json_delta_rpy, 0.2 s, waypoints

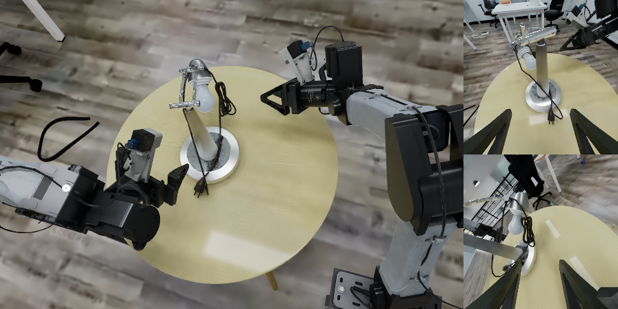R 373 -82 123, 8 91 -40, 76 -32 -57, 58. L 135 78 191, 85 -19 -50, -24 -97 -4, 88. Camera -61 -193 774, 37 22 -90, 27 -95 -13

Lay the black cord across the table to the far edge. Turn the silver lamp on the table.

{"right": {"position": {"x": -0.2, "y": 40.8, "z": -0.3}, "rotation": {"roll": 6.4, "pitch": 2.4, "yaw": 8.3}}, "left": {"position": {"x": 15.7, "y": -20.3, "z": -2.2}, "rotation": {"roll": -3.9, "pitch": -8.0, "yaw": 5.4}, "grip": 0.90}}
